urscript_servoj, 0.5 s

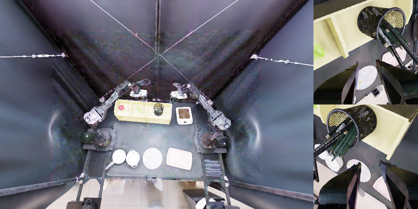R joints -52 5 -16 28 90 25, 258 -128 321, -16 47 -87, 24 -84 -49, 23. L joints 48 9 -22 -26 88 -32, 258 95 325, -13 -47 -87, -22 -84 49, 23. Camera -216 3 1248, 44 -1 -90, 2 -100 2
servoj([-0.9143, 0.0800, -0.2786, 0.4878, 1.5688, 0.4378]) # right
rq_move(156) # right
servoj([0.8297, 0.1550, -0.3860, -0.4534, 1.5306, -0.5506]) # left
rq_move(156) # left

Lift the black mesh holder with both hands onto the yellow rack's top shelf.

servoj([-0.9208, 0.0681, -0.2805, 0.4884, 1.5658, 0.4330]) # right
rq_move(155) # right
servoj([0.8321, 0.1538, -0.3877, -0.4626, 1.5270, -0.5409]) # left
rq_move(155) # left
